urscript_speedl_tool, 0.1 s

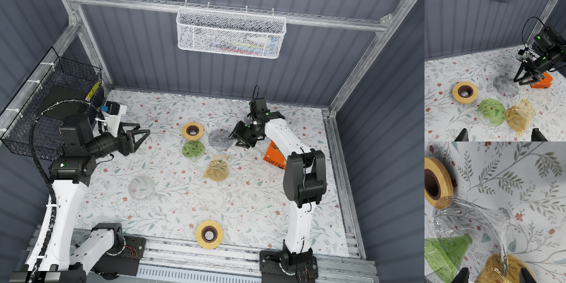R 113 851 550, -52 83 20, 77 56 -30, 42. L -202 620 433, 69 30 66, 72 -30 -62, 50. Camera 956, 2 84 54, 100 -3 0

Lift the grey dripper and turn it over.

speedl(in_tool([-0.001, 0.001, 0.007, 0.02, 0.03, -0.01]), a=5) # right
rq_move(143) # right
speedl(in_tool([0.000, 0.000, 0.000, 0.00, 0.00, 0.00]), a=5) # left
rq_move(116) # left
